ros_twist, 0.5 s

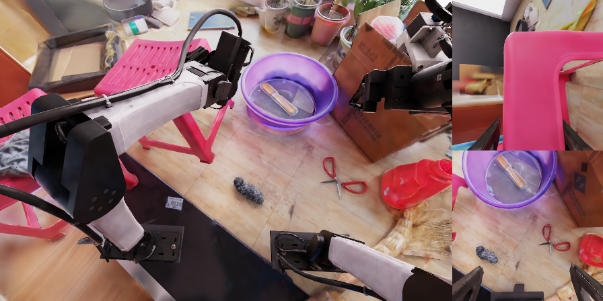R 276 -287 408, 47 0 -88, -2 -100 -1, 92. L 471 116 328, 77 54 -33, -13 -38 -92, 58. Camera 24 -9 695, 44 4 -90, 5 -100 -3

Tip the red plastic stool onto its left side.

right_twist: {linear: {x: 0.000, y: 0.000, z: 0.000}, angular: {x: 0.00, y: 0.00, z: 0.00}}
right_gripper: {position: 0.092}
left_twist: {linear: {x: 0.002, y: 0.004, z: -0.001}, angular: {x: -0.01, y: 0.01, z: 0.00}}
left_gripper: {position: 0.019}
